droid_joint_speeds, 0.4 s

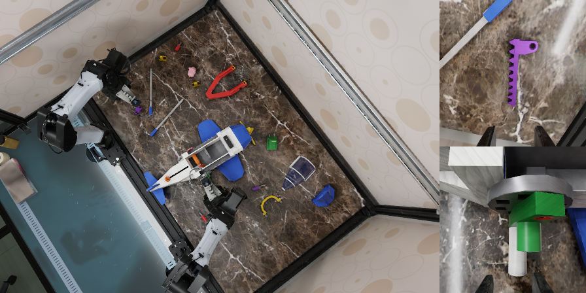R joints 20 91 44 -27 -31 -63, 246 -124 52, 3 57 -82, 100 -7 -1, 33. L joints 29 76 54 -67 0 104, 183 404 112, 1 0 -100, -97 -26 -1, 32. Camera 262 -157 1346, 9 12 -99, 81 -59 0

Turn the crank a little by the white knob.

[0.06, 0.10, 0.00, 0.12, 0.02, 0.06, 0.64, 0.00, 0.01, 0.00, -0.01, 0.00, -0.01, 0.65]
